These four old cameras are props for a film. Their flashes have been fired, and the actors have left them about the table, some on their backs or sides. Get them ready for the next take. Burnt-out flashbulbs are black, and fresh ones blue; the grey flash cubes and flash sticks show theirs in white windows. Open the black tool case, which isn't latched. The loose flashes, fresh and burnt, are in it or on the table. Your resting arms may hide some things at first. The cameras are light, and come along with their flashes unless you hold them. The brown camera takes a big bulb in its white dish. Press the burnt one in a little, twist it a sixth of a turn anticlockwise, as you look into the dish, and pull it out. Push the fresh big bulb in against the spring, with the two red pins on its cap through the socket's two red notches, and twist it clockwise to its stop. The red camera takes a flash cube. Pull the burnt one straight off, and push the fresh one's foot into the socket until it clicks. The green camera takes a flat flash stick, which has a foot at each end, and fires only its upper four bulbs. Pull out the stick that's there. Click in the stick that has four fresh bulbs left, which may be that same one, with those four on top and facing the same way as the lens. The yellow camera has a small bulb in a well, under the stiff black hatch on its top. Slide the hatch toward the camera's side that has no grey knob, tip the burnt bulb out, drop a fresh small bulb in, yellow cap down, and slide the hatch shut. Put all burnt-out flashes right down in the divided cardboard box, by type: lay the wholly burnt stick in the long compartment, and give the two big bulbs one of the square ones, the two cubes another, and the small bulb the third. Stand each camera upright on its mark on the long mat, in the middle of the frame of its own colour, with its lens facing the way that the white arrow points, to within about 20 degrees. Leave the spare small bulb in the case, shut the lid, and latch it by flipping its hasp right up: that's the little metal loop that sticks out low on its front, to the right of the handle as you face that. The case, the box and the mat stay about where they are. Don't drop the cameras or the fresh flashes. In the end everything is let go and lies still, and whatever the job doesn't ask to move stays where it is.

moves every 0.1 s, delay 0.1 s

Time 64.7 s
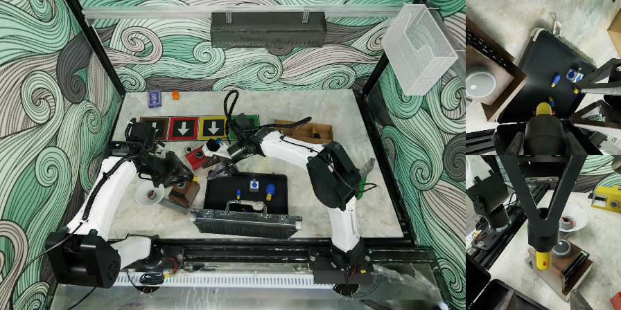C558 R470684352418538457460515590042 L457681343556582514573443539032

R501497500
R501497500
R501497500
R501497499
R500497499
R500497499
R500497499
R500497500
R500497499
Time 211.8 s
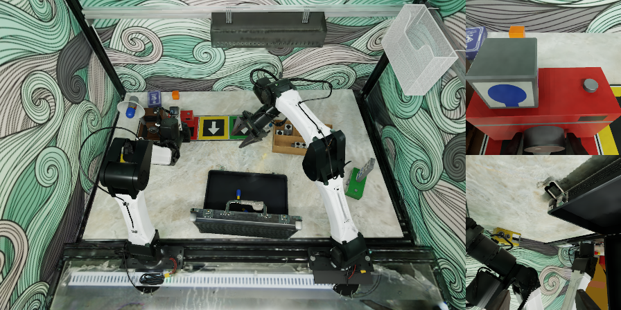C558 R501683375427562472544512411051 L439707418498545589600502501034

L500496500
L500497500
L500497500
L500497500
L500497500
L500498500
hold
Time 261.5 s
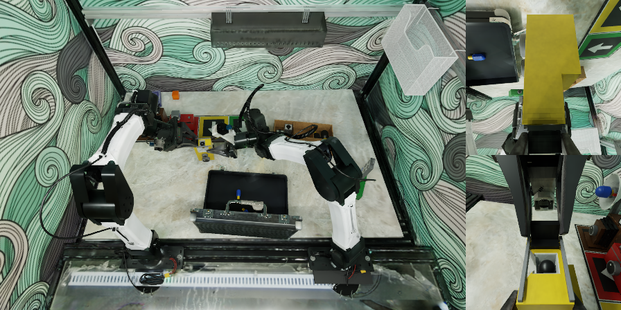C558 R473683379404527495492492599034 L463676372572568512496487599026

L499500500500500500519
R496496498 L504501499
R494494497 L506501499
R494494497 L505501500
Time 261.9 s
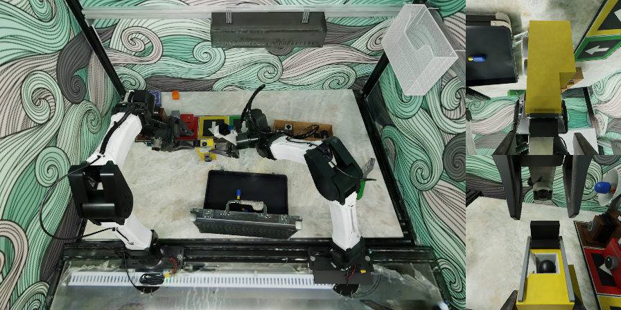C558 R474685380404528495493491599034 L461676372572568513495487599046

R496494499 L505501499
R496494499 L504502499
R496494499 L501501498
R496494499 L498500497
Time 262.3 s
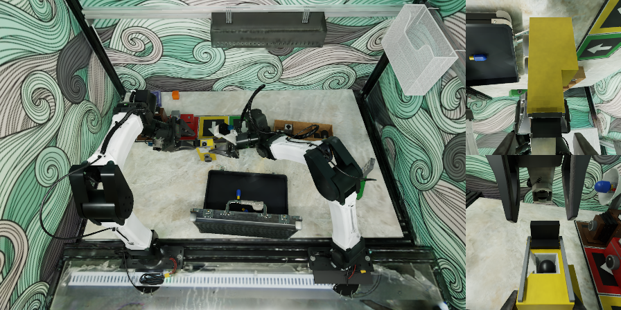C558 R474685380404528495493492599034 L462676371572568512496487599046

R497494500 L496498496498500500500
R498495501 L494496495
R501502501500501498490 L491491495
R503509500498501495490 L488488496
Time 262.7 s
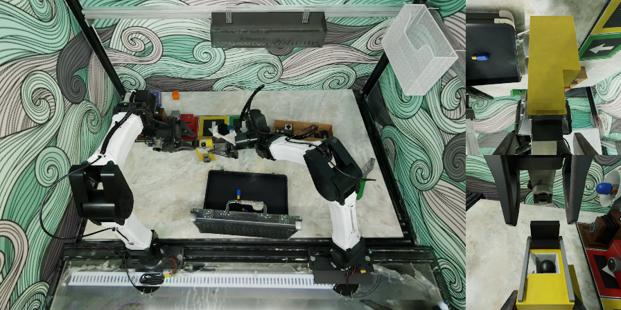C558 R473684379404527495493493599034 L462676371572568511497488599046

R517506504498505490490 L486486496
R531501508498508485490 L487487493498500499500
R551490513502512481490 L488483496499500499500
R567483518505515478490 L488479500501500499500
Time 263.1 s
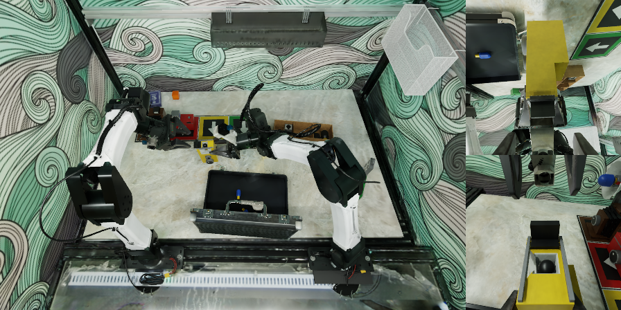C558 R477683379406534496494495600034 L458672370572569512497487599046

R579487521506516474490 L491484501
R584497520506515470490 L495492499
R587510519504513466490 L498499496498500498500
R590520517502512463490 L498500497498499498500
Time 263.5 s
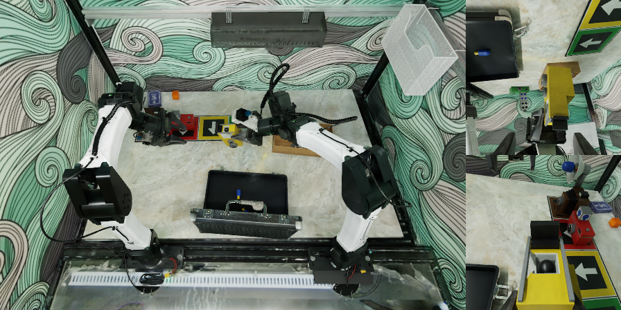C558 R498670387414549516509483598034 L456667371571569513497484599046

R592524517502509462490 L498499498
R594522516502507461490 L498499499
R594518516502504460490
R593517517501503460490
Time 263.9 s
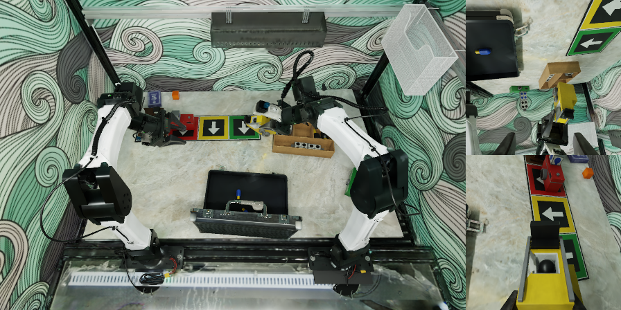C558 R524669396435570531514470595034 L456667371572568513496485599046

R591525517496501460490
R591537517491501459490
R591550515486501460490
R590555513483502461490
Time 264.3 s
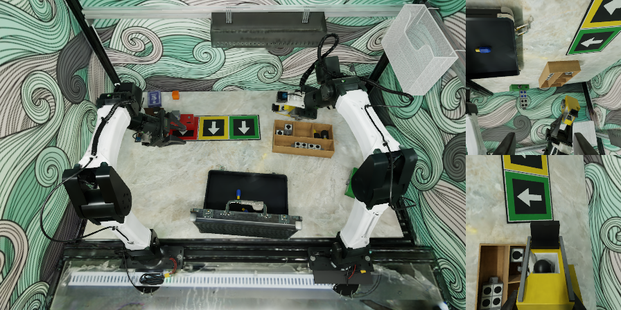C558 R549665407463583542507458590034 L456667371572568513496486599046

R585558509481501465490
R579558507480501468490
R567556502480500474490
R556552498481500479490
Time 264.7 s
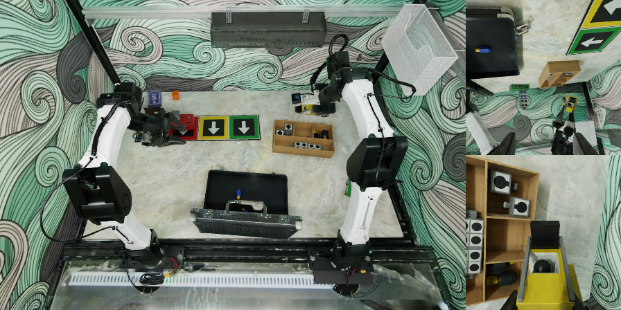C558 R571675416490593536500464593034 L456667371572568513496486599046

R538540491483500485490
R525530486486499489490
R516523484488499492490
R513521484488499494490
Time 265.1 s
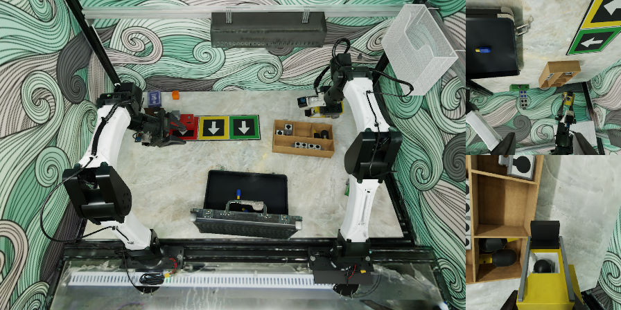C558 R579682419500595531497469595034 L456667371572568513496486599046

R511521484489500495490
R511521485489500495490
R510521486489500496490
R508519489491501497490
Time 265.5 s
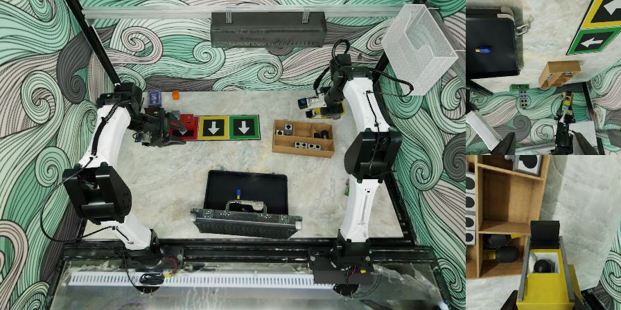C558 R580682418502596529495471596034 L456667371572568513496486599046

R505513492494501498490
R503504496
R500499498
hold
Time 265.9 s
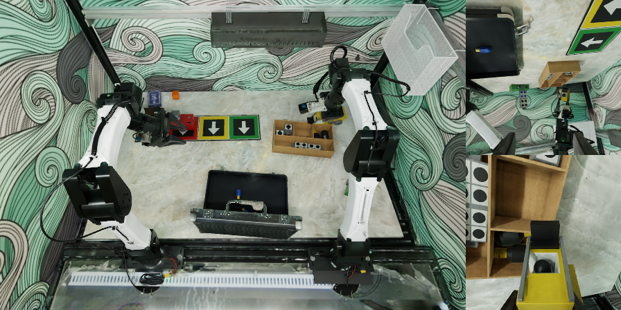C558 R582688415505598521495479598034 L456667371572568513496486599046

hold
hold
R499497500
R499496500
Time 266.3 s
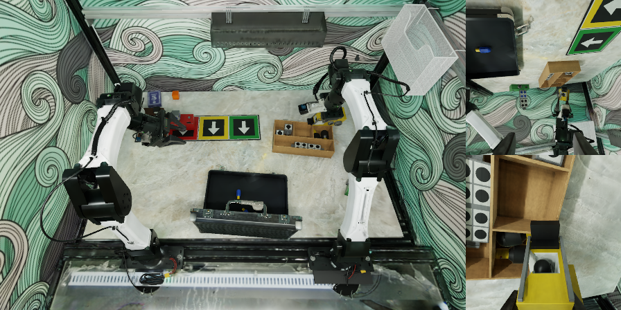C558 R582688415505598520495480598034 L456667371572568513496486599046

R499496501
R499496501
R500496501
R500496501
R500496501
R500496501
R500496501
R500496501
R500496501
R504498504503501491490
R507500507506502483490
R507504504506502476490
R500506501505501473490
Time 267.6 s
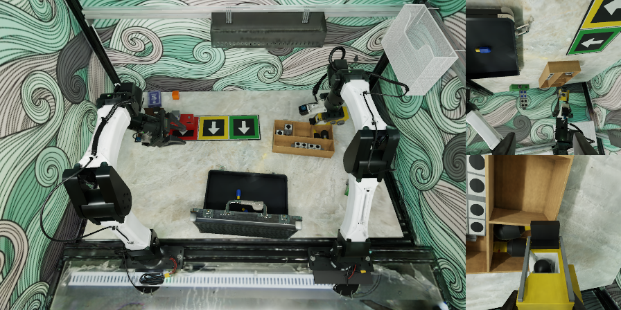C558 R584688415510597521495479598034 L456667371572568513496486599046

R498502503505501472490
R499497505506502471490
R503493505507503470490
R504493503507503470490
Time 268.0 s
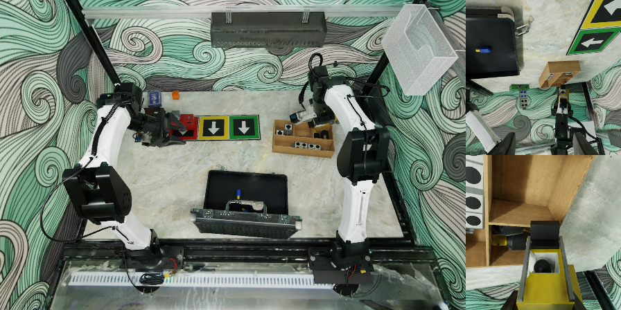C558 R581691414533591524487479597034 L456667371572568513496486599046

R504494501506503469490
R503493500506503469490
R502493501506503469490
R501498500505502470490
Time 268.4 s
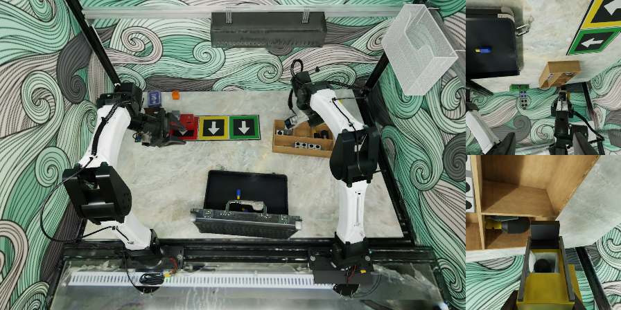C558 R579688414558576529480479596034 L456667371572568513496486599046

R500504500503502473490
R499512500500502476490
R501514501499502482490
R503515501498502486490
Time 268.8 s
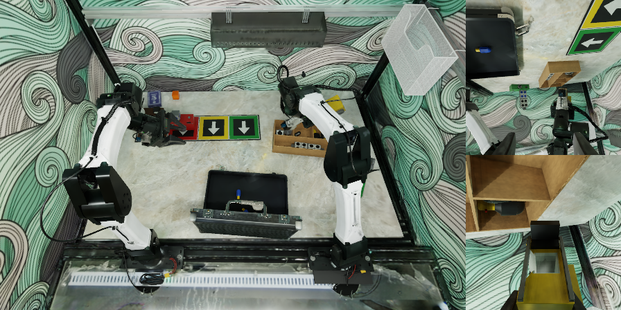C558 R577685414570563533476478595034 L456667371572568513496486599046

R504511501499501490490
R504510501499501491490
R503511500498501492490
R503511499498501493490
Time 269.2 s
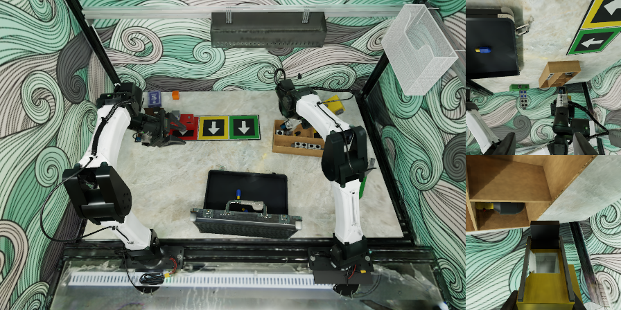C558 R577686414574559532475479595034 L456667371572568513496486599046

R502512499497501494490
R501510499498500496490
R500506499
hold
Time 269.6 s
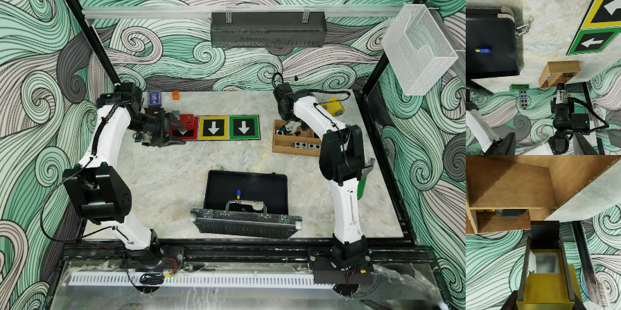C558 R577690414577555531475482595034 L456667371572568513496486599046

R500498501
R500498501
hold
hold
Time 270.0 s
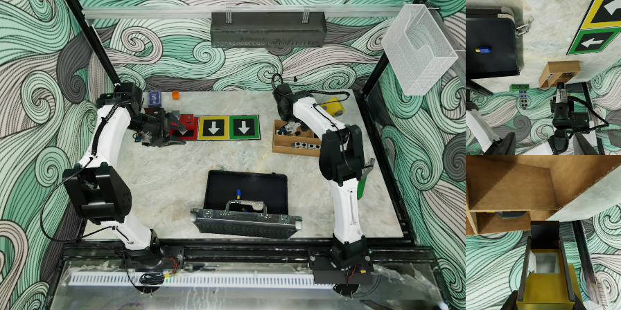C558 R577690414578555531475482595034 L456667371572568513496486599046

R490491493499501512490 L507510494502510506493
R481482487499503523490 L514519489504519512493
R469466485503504536490 L526528483506530517500
R462452485508506545490 L536531478507537519500
R459450485512507550490 L539532477509542519500
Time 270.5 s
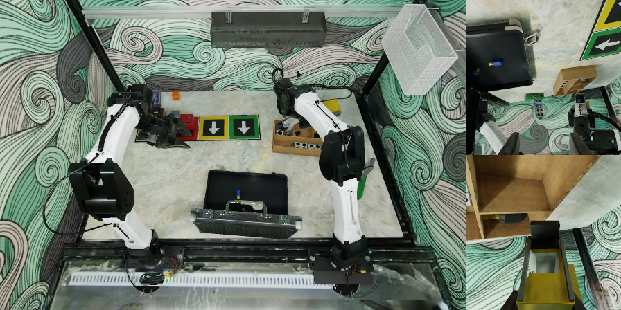C558 R573686414568567530481476595034 L461673368567574502515484597039

R458450486513507553490 L537531478510543519500
R458462489512507554490 L535529480511544518500
R459472495511507555490 L533528481511545517500
R459480498509506556490 L532527481510546516500
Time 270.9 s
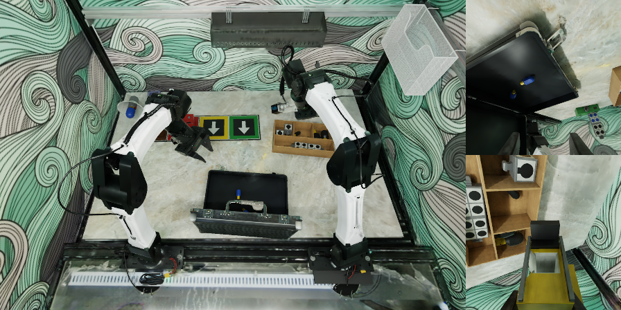C558 R564674411540584536499461592034 L473683361552584483553484583039

R456483500509504557490 L531527481510546515500
R452479498510500557490 L531527482509546514500
R448471496511497558490 L530526482508546514500
R445460492513494559490 L530524484507544513500
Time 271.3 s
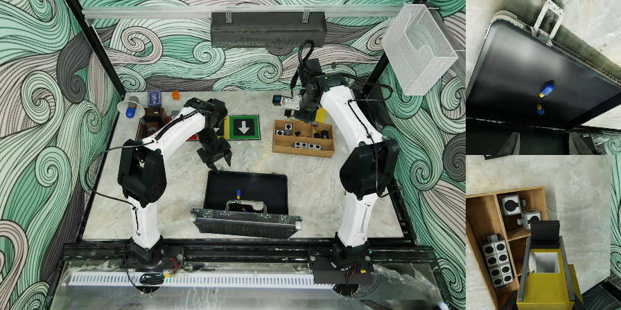C558 R557674407498593538528464589034 L487694355525592471590489543039

R443451491515491560490 L528523485506542512500
R445449490515488559490 L523518486505535510500
R448448490515486558490 L519515488504530508500
R457455494514486554490 L509507493503519506500
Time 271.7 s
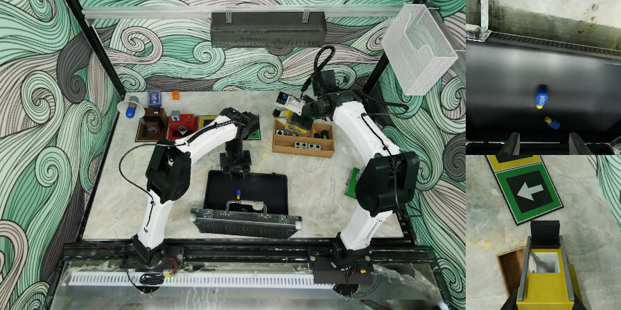C558 R547673402457579542542476588034 L498702350505595470600496504039

R465461496513486550490 L501501497502511504500
R475468500512486545490 L496497499501506503500
R483473502511487540490 L496495500501504502500
R490479502510488535490 L497495500501503502500
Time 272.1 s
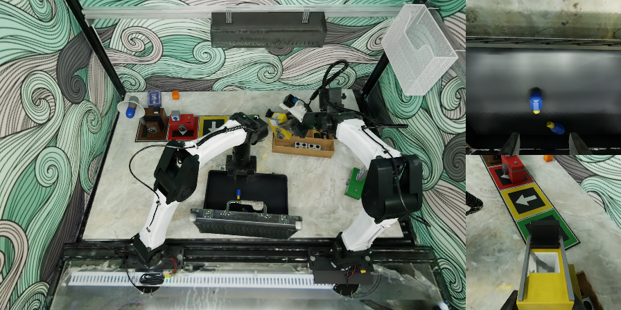C558 R541676400431559543546491588034 L500704349499596471600499493039

R495489501508488531490 L498495500
R498499497504489525490 L498496499
R499503494501490520490 L498498499
R497491494504490515490
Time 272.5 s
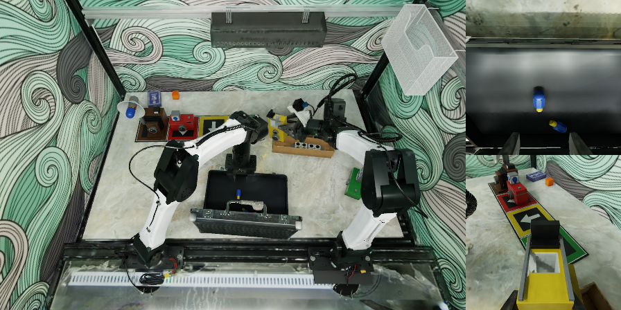C558 R542681401419539542547502588034 L500703349498596472600500491039

R495482494506490512490
R494479494507491509490
R495481493506491508490
R495484493505492507490
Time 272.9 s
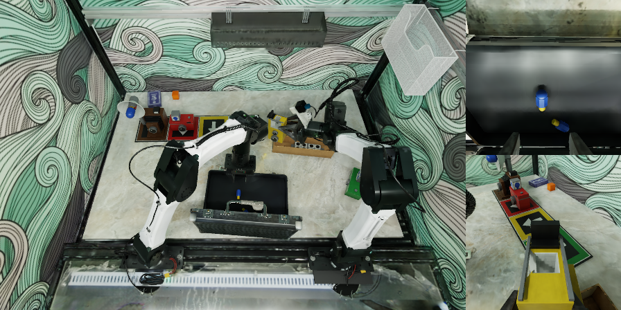C558 R542683402416534541546506589034 L499703349496596472600501490039

R496484493505492507490
R496486493504492506490
R496489493503493505490
R496492493502494504490
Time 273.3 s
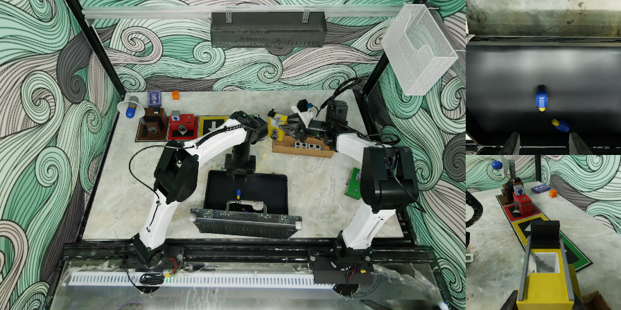C558 R542680401413530540543504590034 L499703349496596472600501490039

R496495495501496503490
R498498497
hold
hold
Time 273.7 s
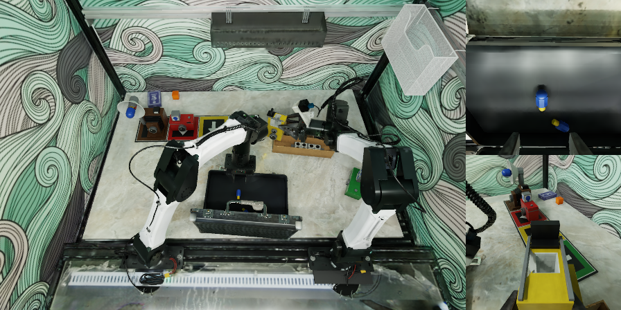C558 R541678400411526536539504592034 L499703349496596472600501490039

R500502500
R500502500
hold
hold
hold
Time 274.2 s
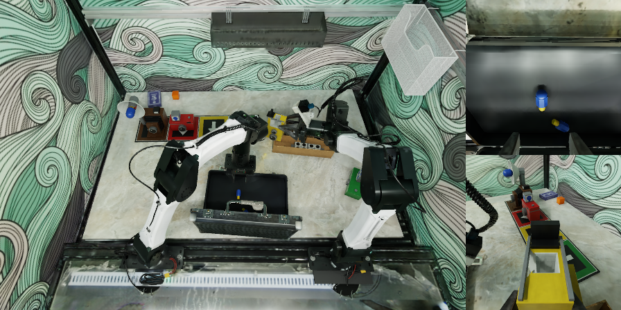C558 R541678400410526536538505592034 L499703349496596472600501490039

hold
L502505501501499499500
L504509502502499498500
L502515500
L500519496
L499520494
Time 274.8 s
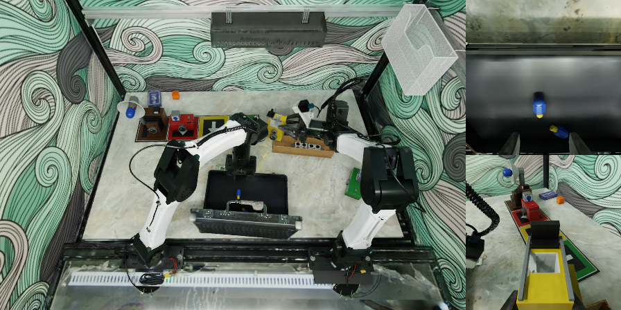C558 R541679400411526536539505592034 L500706350497596473600500490039

L500519494501498498500
L500518493
L501516492501498498500
L502510494502499498500
